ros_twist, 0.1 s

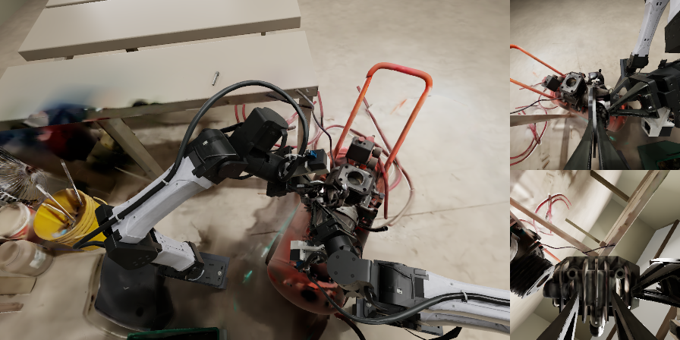R 160 -46 740, 88 42 -19, -9 56 82, 40. L 191 -6 802, 10 -74 -66, -99 -6 -8, 4. Camera -86 8 1343, 47 18 -87, 20 -98 -9

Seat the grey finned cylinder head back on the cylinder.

right_twist: {linear: {x: 0.002, y: -0.004, z: 0.017}, angular: {x: 0.05, y: -0.01, z: -0.03}}
right_gripper: {position: 0.000}
left_twist: {linear: {x: 0.004, y: -0.001, z: -0.019}, angular: {x: 0.02, y: 0.01, z: -0.01}}
left_gripper: {position: 0.028}
